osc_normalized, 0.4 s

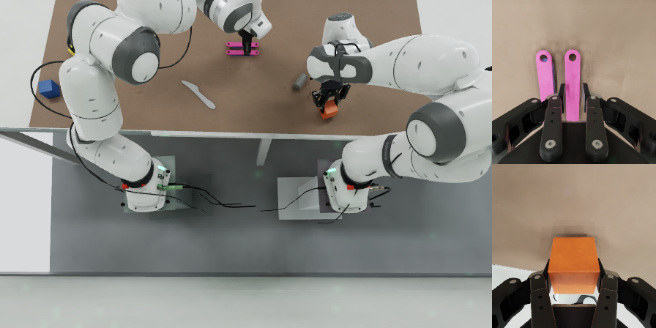R 230 -310 46, -42 -14 -89, 31 -95 1, 51. L 487 6 35, 0 1 -100, -100 -1 0, 25. Camera -216 12 1028, 22 -1 -97, 1 -100 1

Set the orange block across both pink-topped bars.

[0.134, 0.243, 0.116, 0.001, -0.006, 0.264, 0.77, -0.006, 0.338, 0.065, -0.005, -0.005, 0.136, 0.41]
